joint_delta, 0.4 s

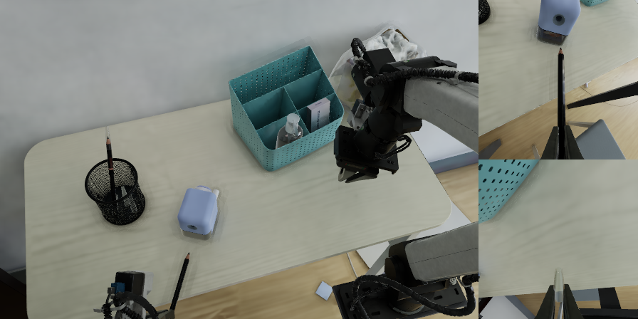R joints 0 77 48 -61 -12 21, 206 -276 83, 1 22 -98, -37 -91 -20, 8. L joints -109 67 19 -16 -45 -81, 45 73 58, 57 -52 -64, -41 -85 33, 6. Camera -119 1 739, 52 -13 -85, -23 -97 1

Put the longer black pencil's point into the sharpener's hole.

R465544459484593425492 L503491497499497505494
